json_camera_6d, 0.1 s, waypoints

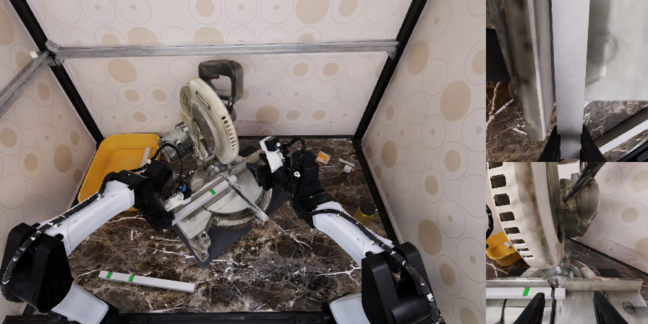R 41 -2 815, -66 -41 63, 74 -49 46, 48. L -240 191 848, 11 58 81, 66 57 -49, 20. Camera 882, -1 -64 -77
{"right": {"position": [0.041, -0.002, 0.815], "rotation": [-0.121, -0.771, -0.625, 0.744, -0.487, 0.457], "gripper": 0.048}, "left": {"position": [-0.240, 0.191, 0.848], "rotation": [0.744, -0.586, 0.320, 0.660, 0.569, -0.490], "gripper": 0.020}}

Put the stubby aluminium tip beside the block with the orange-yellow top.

{"right": {"position": [0.031, 0.030, 0.842], "rotation": [-0.151, -0.765, -0.626, 0.751, -0.501, 0.431], "gripper": 0.048}, "left": {"position": [-0.239, 0.191, 0.848], "rotation": [0.741, -0.586, 0.329, 0.665, 0.569, -0.485], "gripper": 0.000}}
